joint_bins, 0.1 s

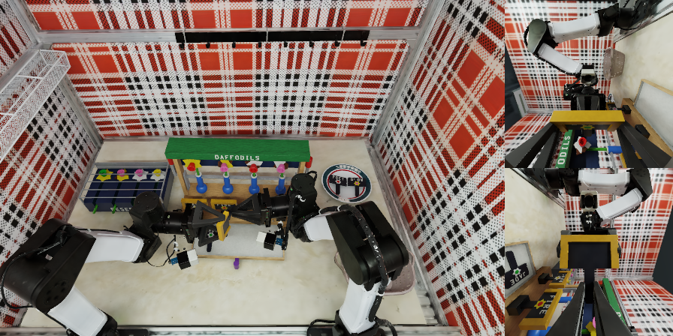R joints 21 102 41 60 -77 -91, 279 -25 204, -13 99 0, 2 0 100, 13. L joints -26 94 31 63 69 90, 236 13 204, -8 -100 0, -1 0 -100, 77. Camera -130 -72 877, 64 1 -77, 0 -100 -1

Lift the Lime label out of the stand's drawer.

128 128 128 128 128 128 0 127 125 125 127 130 128 100
